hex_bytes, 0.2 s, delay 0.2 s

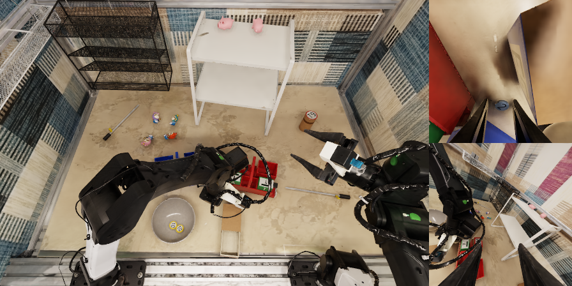R 196 427 251, -79 10 60, 48 -50 72, 59. L -2 731 233, 1 100 0, -43 0 -90, 36. Camera 744, -1 86 52, 100 1 0

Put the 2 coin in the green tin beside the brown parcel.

8008008008008008005DA8038018078137FF805D77
